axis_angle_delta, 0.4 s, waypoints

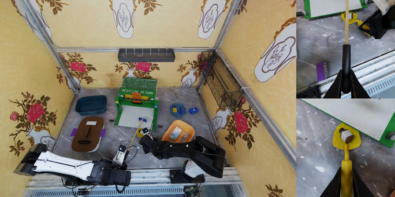R 203 -69 25, 55 27 -79, 42 -91 -1, 23. L 63 71 107, 54 -21 -81, -37 -93 0, 18. Camera -130 -64 895, 64 -2 -77, -2 -100 1

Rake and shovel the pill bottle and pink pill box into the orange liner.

right position: -5.1 -2.8 1.3; rotation: -0.91 0.17 -0.37 4.7; gripper: 0.0
left position: 5.5 4.5 -1.0; rotation: 0.06 0.01 1.00 8.0; gripper: 0.0
